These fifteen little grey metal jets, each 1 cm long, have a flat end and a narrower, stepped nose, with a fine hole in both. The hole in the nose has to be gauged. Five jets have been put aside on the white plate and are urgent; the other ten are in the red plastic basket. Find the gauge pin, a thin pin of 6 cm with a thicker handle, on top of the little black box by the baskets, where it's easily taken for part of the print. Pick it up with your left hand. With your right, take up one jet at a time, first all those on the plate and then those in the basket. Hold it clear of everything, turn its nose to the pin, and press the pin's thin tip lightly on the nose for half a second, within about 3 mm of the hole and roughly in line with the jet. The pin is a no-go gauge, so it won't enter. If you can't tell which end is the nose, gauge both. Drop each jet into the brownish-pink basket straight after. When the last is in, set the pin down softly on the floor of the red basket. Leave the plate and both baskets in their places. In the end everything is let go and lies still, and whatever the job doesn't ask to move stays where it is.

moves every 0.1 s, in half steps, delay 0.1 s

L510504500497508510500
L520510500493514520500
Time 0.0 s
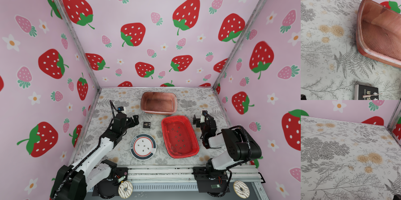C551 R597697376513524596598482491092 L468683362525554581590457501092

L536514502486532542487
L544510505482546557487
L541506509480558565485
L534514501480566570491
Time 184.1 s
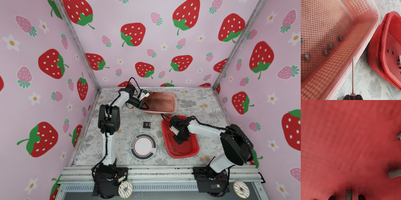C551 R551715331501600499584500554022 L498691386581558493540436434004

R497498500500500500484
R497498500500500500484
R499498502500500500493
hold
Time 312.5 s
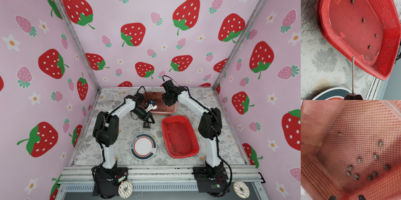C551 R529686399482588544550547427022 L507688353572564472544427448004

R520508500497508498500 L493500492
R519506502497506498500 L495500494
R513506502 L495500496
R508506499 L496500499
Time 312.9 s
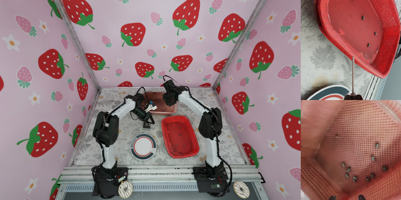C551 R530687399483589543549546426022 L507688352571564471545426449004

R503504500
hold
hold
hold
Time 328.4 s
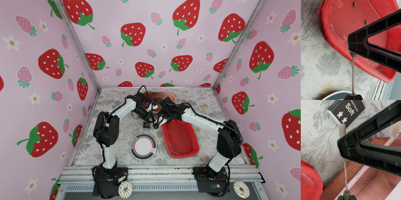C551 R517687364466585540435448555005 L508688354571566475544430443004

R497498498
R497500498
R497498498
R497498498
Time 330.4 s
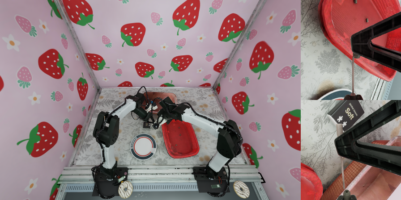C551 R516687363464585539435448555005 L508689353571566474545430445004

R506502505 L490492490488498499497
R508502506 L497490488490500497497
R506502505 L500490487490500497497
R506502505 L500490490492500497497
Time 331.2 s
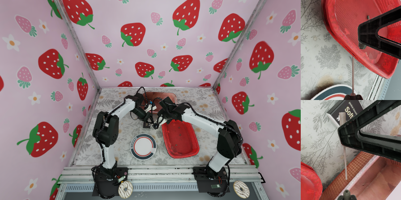C551 R516686363465585540435448555005 L506689353570566473547429448004

L503490492494500495497
L503490492494500495497
L502492494
L502494497
L501496498
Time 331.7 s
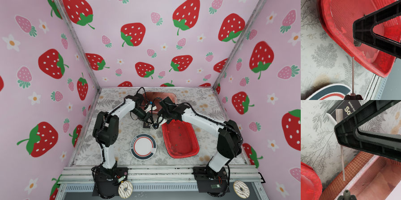C551 R516686364465585540435447555005 L506688352571564471546427450004

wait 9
L502498504503500500497
L505496506504500498497
L506496509505500496497
L507496510507502498497
L506496509507502498497
L506498509505502496497
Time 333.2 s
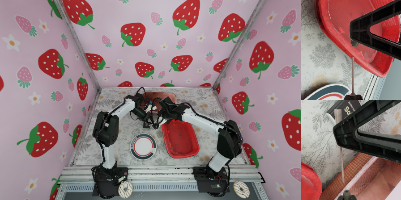C551 R516686364465585540435447555005 L507688352572563471545426450004

L505500506505502496497
L505500506
L505500506
L504500505
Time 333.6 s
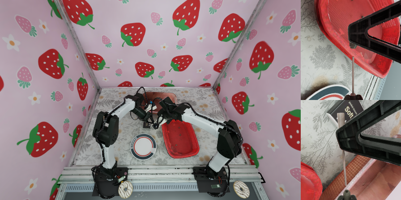C551 R516686364465585540435448555005 L507687352572563471545426449004

L505500504
L503500502
hold
hold
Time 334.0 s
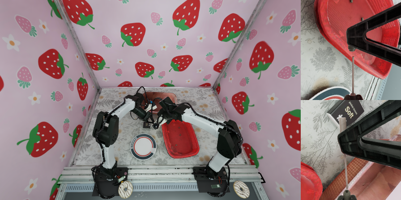C551 R516687363465585540435448555005 L507687353572563472544427448004

hold
L502504501500500503497
L502506501502500504497
L502506504503500502497
L502508507505500504497
L501510508508500503497
L503510510508500503497
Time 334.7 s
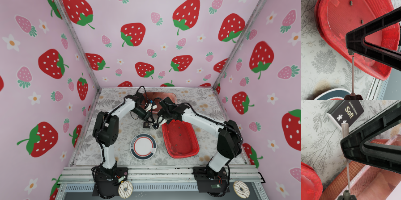C551 R516687364465585540435448555005 L508687354573563473543427446004

L502510507506500505497
L502510504504500505497
L500510503504500505497
L500510503504500505497
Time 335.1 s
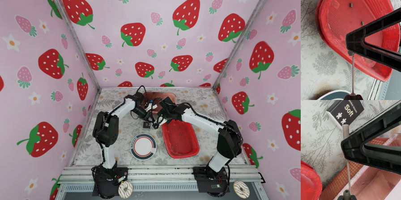C551 R517686364466585540435448555005 L508687354573563474543428445004

L500510503504500505497
L500510503504500505497
L500510503
L499508502
L497506500
L497506500
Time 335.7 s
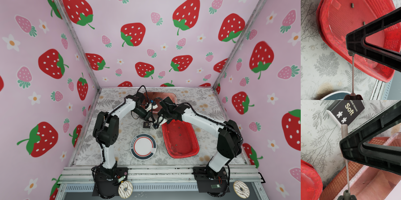C551 R517687364466585541435448555005 L508687354572564475543429444004

L497504500
L497504500
L497504500
L498502499
L498502499
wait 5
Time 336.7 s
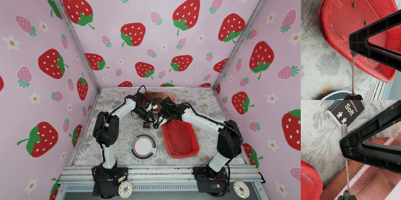C551 R517687364466585540435448555005 L508688354572565475544430444004

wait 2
R504500505 L494498495494498501497
R508500509 L487498490489498502497
R524500528 L485498486486498502497
R539500545 L485496484486498502497
R563500583504504498500 L486496485486498502497
R576500611505508496500 L488496486487498500497
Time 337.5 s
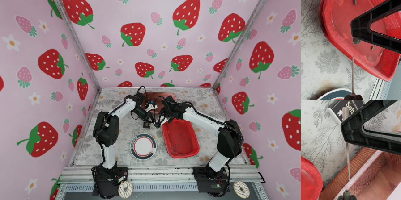C551 R520687367464585538435447555005 L507688354571565474545429446004

R571502632508508496500 L492496487490498500497
R563508636506506495500 L495496486490500500497
R546512618505504494500 L495496486490500500497
R533512603503502492500 L498494486491500498497
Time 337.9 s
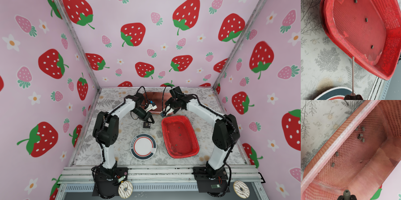C551 R531686387465583543439445557005 L507688353571565473546429447004

R523510573502500494500 L498494486491500498497
R519510555 L497494488491500498497
R517514531499502494517 L497494488491500498497
R514514521498502493517 L498494486491500498497
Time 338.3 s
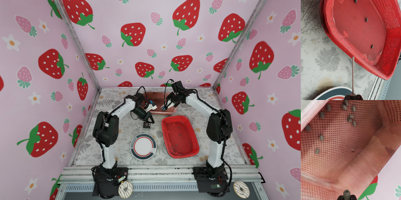C551 R533685398465582545439444556008 L507688353571565473546428447004

R513514512498504493510 L498494489493500500497
R513514512499504494500 L499494492494500498497
R513514512499504494500 L499494494
R513514512499504494500 L502496497
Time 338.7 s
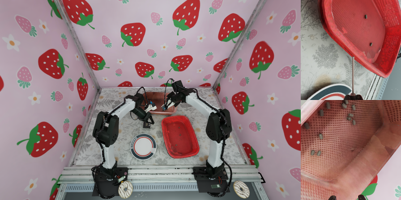C551 R533685398465583544438444555022 L506688352570565471546427449004

R512514511499504494500 L501496498
R512510511501504496500
R508502506
R506496505
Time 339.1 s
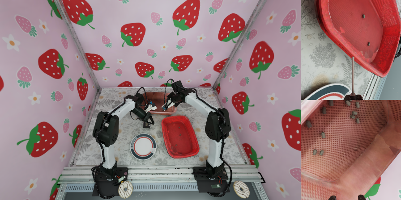C551 R534688399467584544438446557022 L507688351571564471545426450004

R502496504
R500496503
R499496502
R499496502
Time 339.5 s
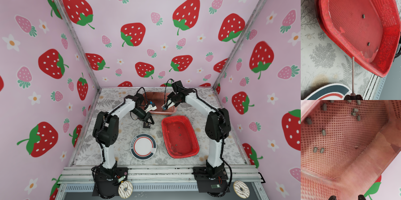C551 R535688399468584544438446557022 L506688351571564471545426450004

R499496502
R499496502
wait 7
R500496497499502502500
R502494494498504503500
R512488471493516510500
R522482451489526514500
R539478412478538519500
R550470388470544520500
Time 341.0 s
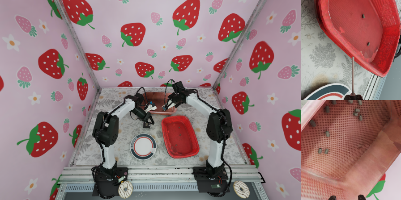C551 R537687396468584544443446562022 L506688351571564471545426450004

R547478359461546515500
R539494339449546511500
R523524311439540504500
R509544296434534498500
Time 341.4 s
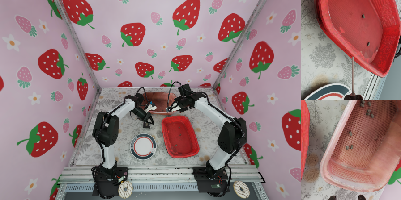C551 R544680379470587539462452579022 L506688351571564471545426450004

R504570280432526491500
R510582279434526485500
R525594295439528481500
R534596317446530479500
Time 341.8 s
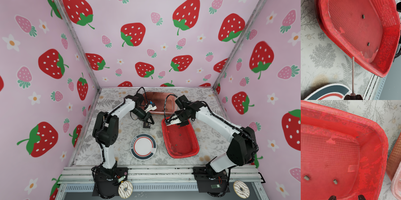C551 R542688349476596516470477592022 L506688351571564471545426450004

R538586358459528481500
R536574387468526483500
R527552425478520489500
R518538451488514493500
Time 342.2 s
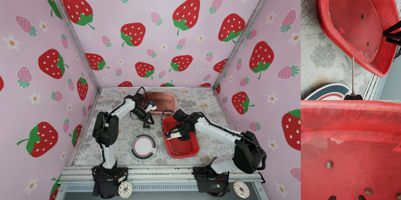C551 R546700330485599501479496598022 L507688351571564471545426450004

R511524468491508496500
R511516473494504495500
R509512474494502495500
R513512472492502494500
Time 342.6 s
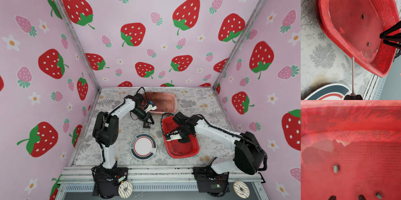C551 R546703328485599501483497599022 L506688351571564471545426450004

R515512471492502494500
R515512471490502493500
R514510475492500494500
R511506483494500495500
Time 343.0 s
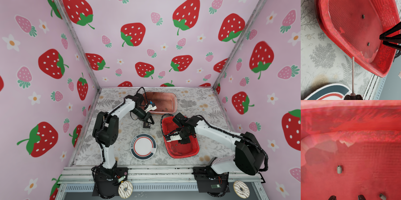C551 R547703327485599500484498599022 L506688351571564471545426450004

R510504487495500496500
R506502492
R504500495
hold
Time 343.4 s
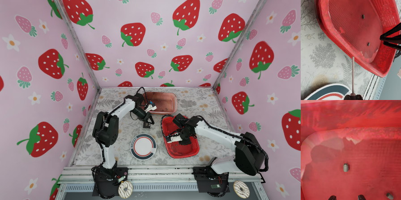C551 R548704325487599498484500599022 L506688351571564471545426450004

hold
hold
hold
R493520500502496501500
R488538499503494502500
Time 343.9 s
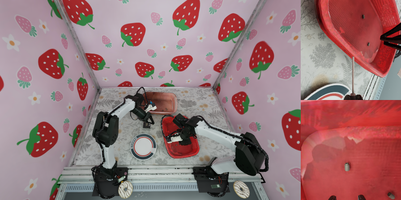C551 R548704325487599497484501599022 L506688351571564471545426450004

R484548501505494504500
R480548507505496506500
R479538514505498506500
R481528515505498504500
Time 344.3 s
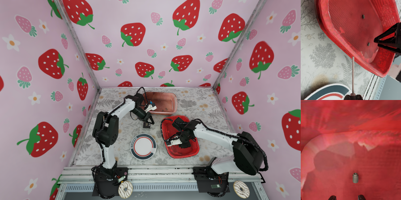C551 R548711322488599497481501598022 L506688351571564471545426450004

R484516515
R486510512
R490508510
R494508508
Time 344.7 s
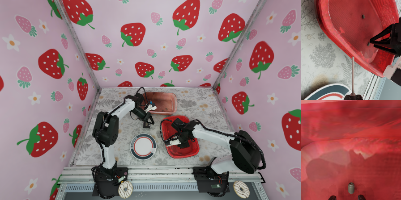C551 R547712323486599498481499598022 L506688351571564471545426450004

R494508508
R494508508
R495506506
R496504505
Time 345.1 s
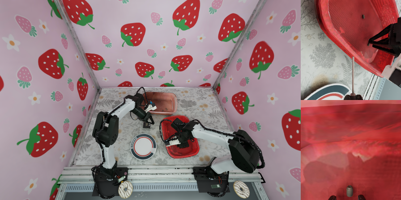C551 R546713324487599498481499598022 L506688351571564471545426450004

R498500503
hold
hold
R503504500
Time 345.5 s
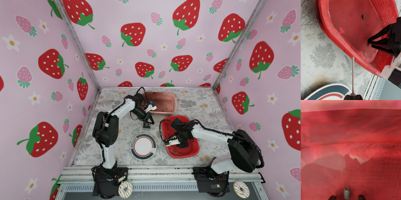C551 R546713324486599499481499598022 L506688351571564471545426450004

R504508498497500498500
R504508498
R504508498
R503502500
hold
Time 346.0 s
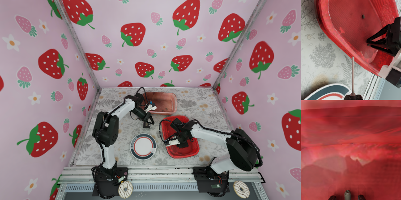C551 R546715324487599498480500598022 L506688351571564471545426450004

R503500500500500500484
R503500500500500500484
R503500500500500500493
hold
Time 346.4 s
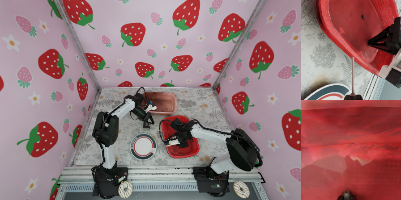C551 R546715324487599498480500598006 L506688351571564471545426450004

hold
hold
R500498500500500500506
hold
R500478500
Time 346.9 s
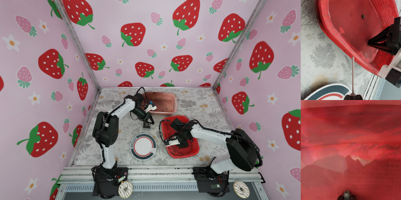C551 R546715324487599497480500598006 L506688351571564471545426450004

R499458502
R487410523508494509500
R472366547518488516500
R452352586530480523500
